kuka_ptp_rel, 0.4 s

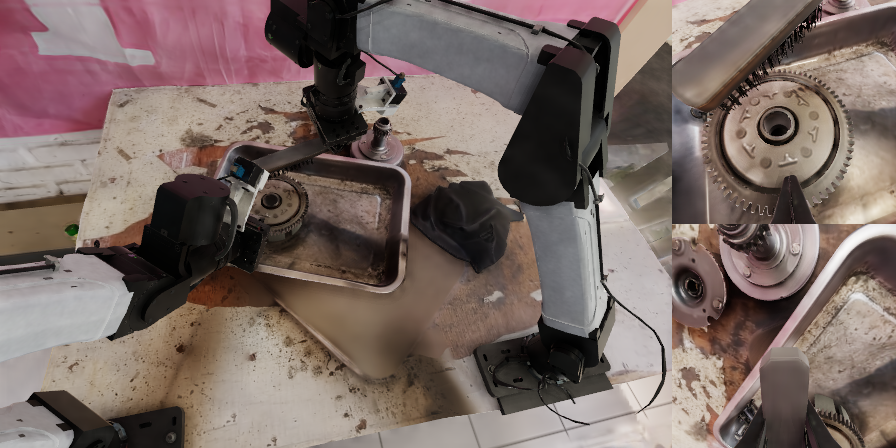R joints 38 129 122 -77 11 114, 383 -51 118, 20 -8 -98, -96 -23 -18, 25. L joints -40 79 24 18 -2 -2, 275 89 61, 64 -47 -61, -60 -80 0, 0. Camera -34 60 541, 51 -17 -84, -19 -98 8

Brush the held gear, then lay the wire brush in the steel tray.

R: PTP_REL {A1 0.07, A2 0.27, A3 0.60, A4 -0.31, A5 0.30, A6 0.13}
R: GRIP(0.0)
L: PTP_REL {A1 -0.32, A2 -0.15, A3 0.02, A4 -0.19, A5 -0.48, A6 0.05}
